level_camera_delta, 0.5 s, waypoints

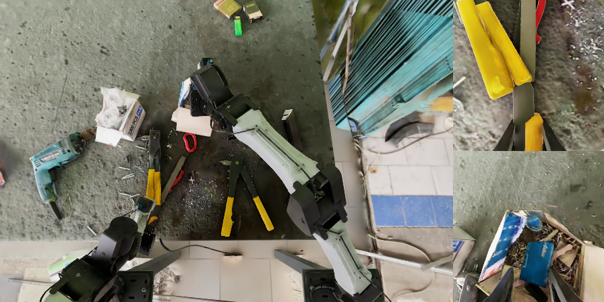R -81 661 363, -40 75 53, 92 33 22, 40. L -219 736 15, 22 84 50, 92 0 -40, 27. Camera 751, 0 96 29, 100 0 0

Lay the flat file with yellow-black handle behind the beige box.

R502499500500500500499 L499498502502498500473
